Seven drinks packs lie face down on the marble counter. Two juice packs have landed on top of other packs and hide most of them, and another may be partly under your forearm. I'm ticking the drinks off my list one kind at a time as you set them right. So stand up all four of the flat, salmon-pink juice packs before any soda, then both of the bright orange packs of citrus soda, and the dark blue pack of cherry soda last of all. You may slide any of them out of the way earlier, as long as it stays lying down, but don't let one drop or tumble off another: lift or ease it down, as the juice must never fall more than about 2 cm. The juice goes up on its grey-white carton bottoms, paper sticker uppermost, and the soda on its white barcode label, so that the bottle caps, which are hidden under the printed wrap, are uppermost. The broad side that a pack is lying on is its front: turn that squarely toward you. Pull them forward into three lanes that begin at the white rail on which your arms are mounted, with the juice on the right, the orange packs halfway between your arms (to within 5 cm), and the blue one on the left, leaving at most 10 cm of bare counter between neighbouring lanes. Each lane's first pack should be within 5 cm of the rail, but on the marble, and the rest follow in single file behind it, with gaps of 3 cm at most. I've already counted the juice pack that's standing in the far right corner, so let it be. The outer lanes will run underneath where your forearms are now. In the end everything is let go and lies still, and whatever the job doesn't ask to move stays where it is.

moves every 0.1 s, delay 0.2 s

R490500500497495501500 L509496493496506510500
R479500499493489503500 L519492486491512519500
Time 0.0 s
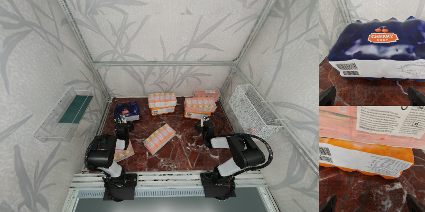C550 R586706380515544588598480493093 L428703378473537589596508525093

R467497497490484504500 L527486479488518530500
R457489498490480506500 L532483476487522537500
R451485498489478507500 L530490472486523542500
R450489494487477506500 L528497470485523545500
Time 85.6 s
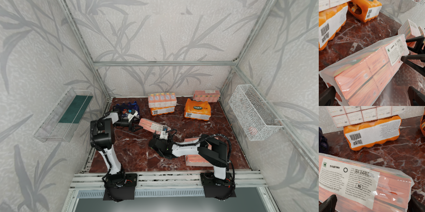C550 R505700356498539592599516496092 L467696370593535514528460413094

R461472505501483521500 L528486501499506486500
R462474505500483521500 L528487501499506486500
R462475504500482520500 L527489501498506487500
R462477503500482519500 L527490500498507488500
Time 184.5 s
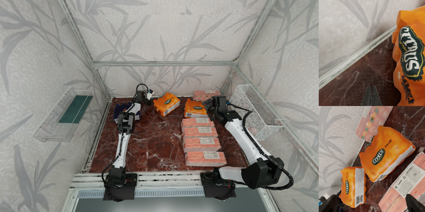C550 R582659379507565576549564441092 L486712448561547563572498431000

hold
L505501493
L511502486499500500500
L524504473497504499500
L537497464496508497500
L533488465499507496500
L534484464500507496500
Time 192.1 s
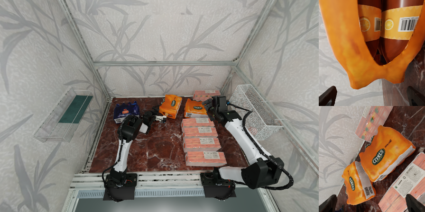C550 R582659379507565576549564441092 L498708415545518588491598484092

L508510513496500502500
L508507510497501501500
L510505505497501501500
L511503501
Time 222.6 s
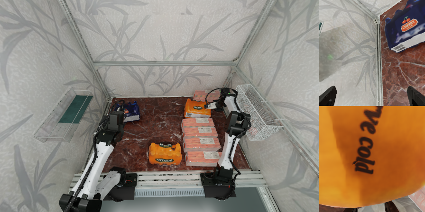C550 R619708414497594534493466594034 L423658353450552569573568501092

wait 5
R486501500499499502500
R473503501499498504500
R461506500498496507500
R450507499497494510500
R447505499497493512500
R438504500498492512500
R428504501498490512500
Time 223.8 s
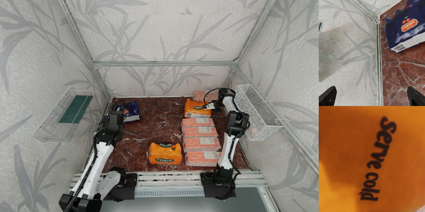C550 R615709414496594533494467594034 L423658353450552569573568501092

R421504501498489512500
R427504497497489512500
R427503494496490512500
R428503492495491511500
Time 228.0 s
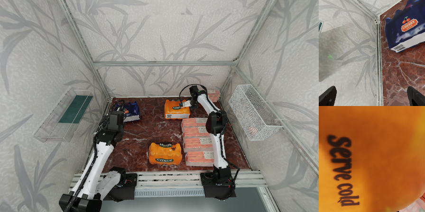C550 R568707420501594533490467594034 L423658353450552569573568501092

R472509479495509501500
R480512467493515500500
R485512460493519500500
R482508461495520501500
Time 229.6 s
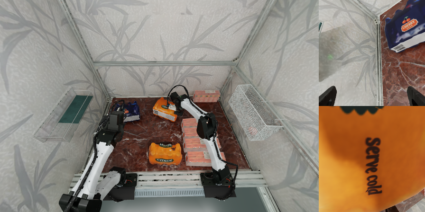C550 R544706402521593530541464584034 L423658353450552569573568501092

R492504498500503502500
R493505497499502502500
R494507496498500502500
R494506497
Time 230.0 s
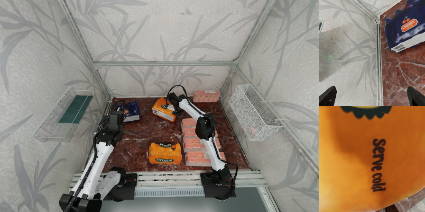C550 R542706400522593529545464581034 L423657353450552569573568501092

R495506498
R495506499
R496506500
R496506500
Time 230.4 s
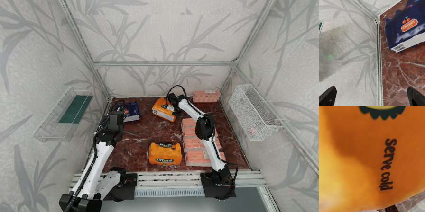C550 R541706399522593528545465582034 L423657353450552569573568501092

R497506501
R497506500
R496506501
R497506501
R519491497499502497500
R541477494499505491500
R545466492499506495500
R548454490498508498500
R548455493498516511500
R548460497498523522500
R542469502498529531500
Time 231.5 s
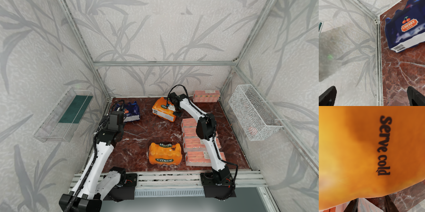C550 R543704398520595525549468581034 L423657353450552569573568501092

R536478503497532535500
R524487507495532538509
R516492509495532540509
R511492514495532541524
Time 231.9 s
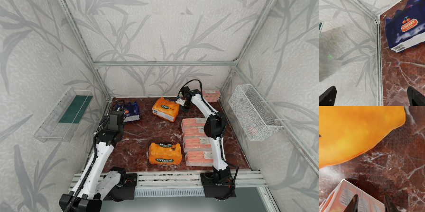C550 R553698401496598519576491564035 L423657353450552569573568501092

R509492516494532542520
R508489521494531543531
R508490523494529544521
R507494524492527545521
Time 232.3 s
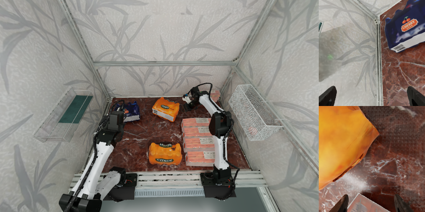C550 R554702405462591518589530536066 L423657353450552569573568501092

R507499526491525547512
R506504532489522549506
R507513536488520551500
R510516537488515548500
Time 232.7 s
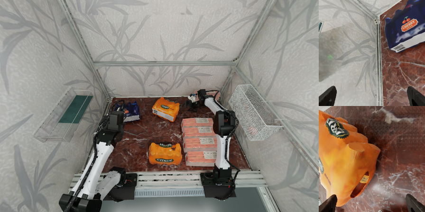C550 R553703412432568525572569508092 L423657353450552569573568501092

R513513535490511544500
R503500522498501533500
R493490506505493523500
R496492498505494512500
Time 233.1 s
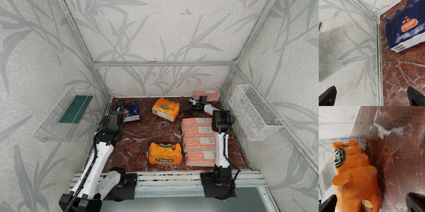C550 R552712422411535529532594486092 L423657353450552569573568501092

R500496497504497505500
R507499499
R513502501
R515503502500503499500
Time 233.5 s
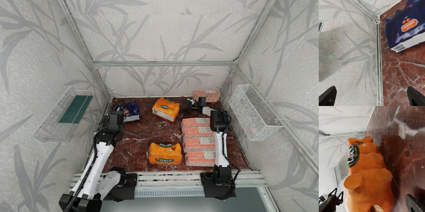C550 R547710422405520523518598491092 L423657353450552569573568501092

R516504502499504499500
R513504501500503499500
R511503501500503499500
R509501503
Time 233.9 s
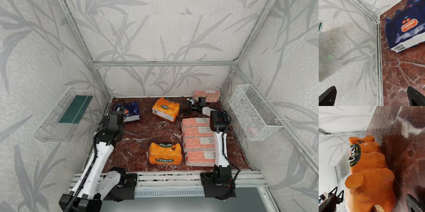C550 R547710422404519523517598492092 L423657353450552569573568501092

R506501502
R504501502
R502501502
R502501502
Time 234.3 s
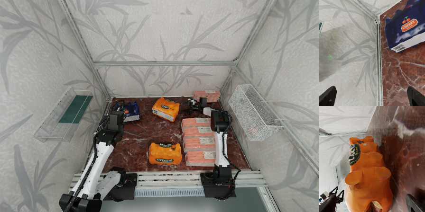C550 R549710422405518524517598492092 L423657353450552569573568501092

R501501502
R498501505499501498500
R495501508499500498500
R489501509
R482501509
R476501507
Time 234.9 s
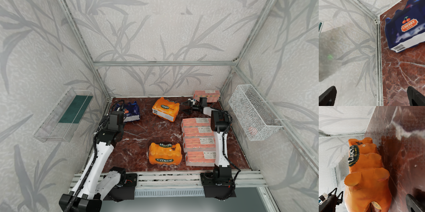C550 R549710423405520525518598491092 L423657353450552569573568501092

R470500507501497502500
R467500507501496502500
R468500507501496503500
R474500506501497503500
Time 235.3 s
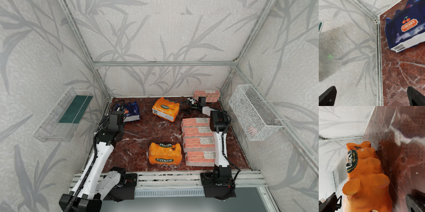C550 R546711425406522527520597490092 L423657353450552569573568501092

R478500502501497502500
R480500500501498502500
R481501498501497502500
R481501495501497502500
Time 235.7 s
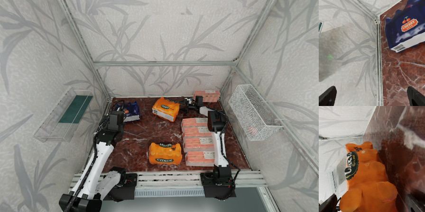C550 R541711426406522526520597490092 L423657353450552569573568501092

R481501493501497502500
R482501492501497502500
R482501491499497502500
R482501491498497502500
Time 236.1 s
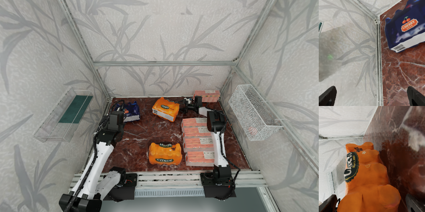C550 R540711426406521527520598492092 L423657353450552569573568501092

R482502491497496502500
R482501491497496502500
R483502491497496502460
R483502491497496502460
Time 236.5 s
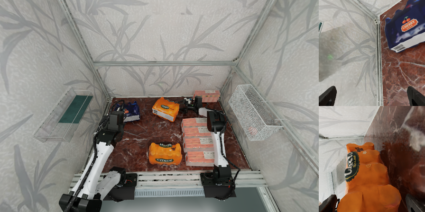C550 R540711426406521528520598494092 L423657353450552569573568501092

R484505491496496501460
R485505491496496501460
R486505492496496501460
R486505492496496501460
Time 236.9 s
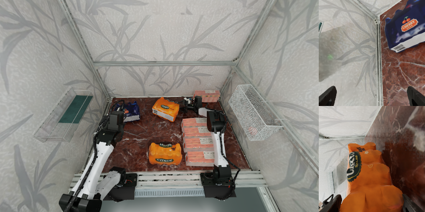C550 R539710426406520528519598494079 L423657353450552569573568501092

R486504492496496501490
R486504492496496501490
R486504492496496501490
R486504492496496501490
R486504492496496501490
R486504492496496501490
R486505492496496501490
R486504492496496501490
R486504492496496501490
R486504492496496501490
R486504492496496501490
R486504492496496501490
R486504492496496501490
R486504492496496501514
R486504492496496501500
R486504492496496501500
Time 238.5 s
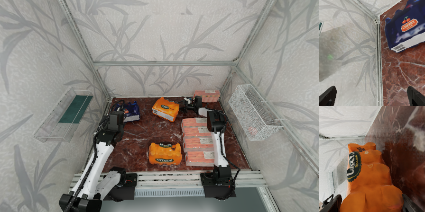C550 R539710426406520529519598494079 L423657353450552569573568501092

R491502495499497501490
R494502496500497501490
R495503496500498500493
R495503496500498500495
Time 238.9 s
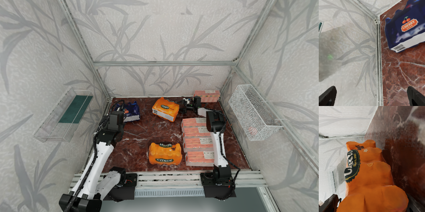C550 R537710425406520527519598492088 L423657353450552569573568501092

R495503496500498500495
R495503496500498500495
R493503494500498500514
R492503492500498500507
R491503489500498500505
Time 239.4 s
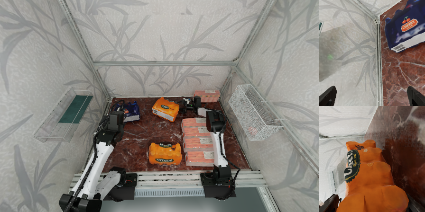C550 R537710425406520527519598491087 L423657353450552569573568501092

R490503488
R491503488
R491503488499496501500
R491502488499495501500
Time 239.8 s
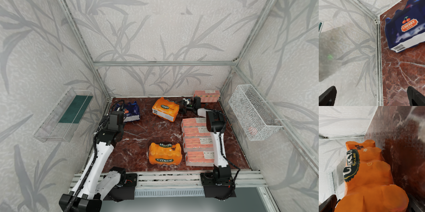C550 R536710424406520528519598492092 L423657353450552569573568501092

R491502489499495501460
R491502489499495501460
R492504489499495501460
R492503489499495501460
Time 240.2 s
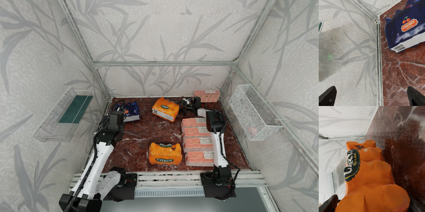C550 R536710424406520529519598492088 L423657353450552569573568501092

R492503489499495501460
R492503489499495501490
R492503489499495501490
R492503489499495501490
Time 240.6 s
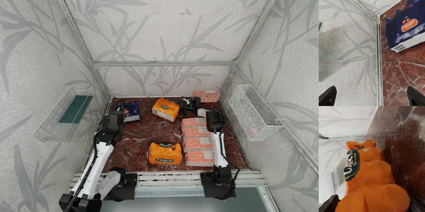C550 R536710424406520529519598492087 L423657353450552569573568501092

R492503489499495501490
R492503489499495501490
R492503489499495501490
R492503489499495501490
R492503489499495501490
R492503489499495501490
R493479496507493503490
R494454503515490504490
R494450502518490503490
R493446501521491502490
R494443498526493500490
R494438497530494498490
R493442493531495495490
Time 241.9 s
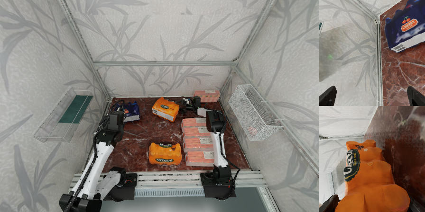C550 R536710424406521528520598492087 L423657353450552569573568501092

R492447491531496492490
R491460489528498489490
R491476488524499488490
R492479492521498490490
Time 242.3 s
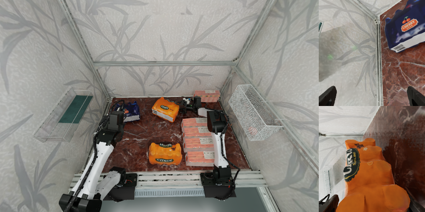C550 R536708421407524529524597498087 L423657353450552569573568501092

R492482498519498492490
R493483501517497494490
R493484502517498494490
R493484502517498494490
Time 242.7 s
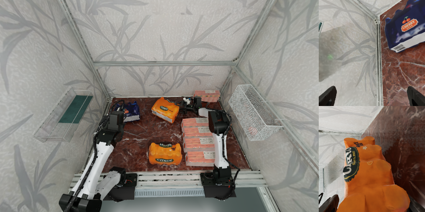C550 R536705419409527531529596502086 L423657353450552569573568501092

R493484502517497494490
R493484502517497494490
R493484502517497494490
R490480496523499490490
R488476490529499485490
R486476485534500481490
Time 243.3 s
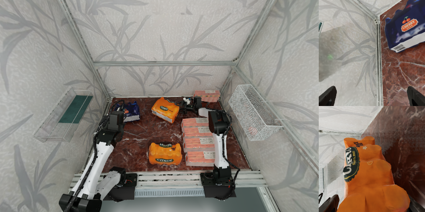C550 R536705418409527531529596502086 L423657353450552569573568501092

R485478485536500478490
R485488483535500476490
R487498481533500475490
R489511479530500473490
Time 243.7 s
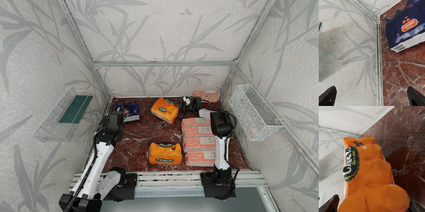C550 R533699413413532538541590516086 L423657353450552569573568501092

R492524477526500471490
R493527476525501470490
R494530475525501469490
R495533476524502467490
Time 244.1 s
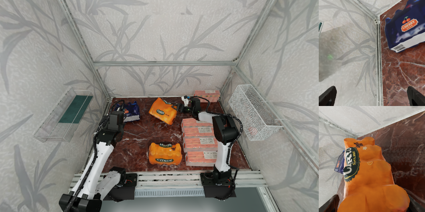C550 R529693406420534549554576535086 L423657353450552569573568501092

R498536478523504466490
R501540480520507466490
R503543482519511465490
R505546485517515465490
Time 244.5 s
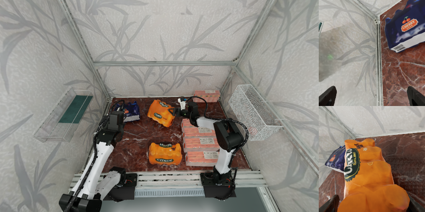C550 R522687397426532559566554553086 L423657353450552569573568501092

R508549488514520465490
R512551493511525466490
R517550497508529468490
R524550503504534471490
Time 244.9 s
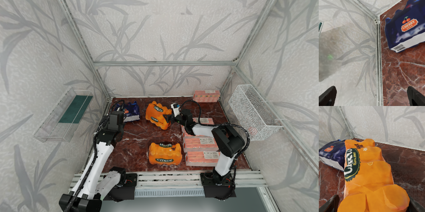C550 R512686387433527569575521563086 L423657353450552569573568501092

R529549508501539475490
R535546514497544481490
R540541520494548487490
R544540518494549486490
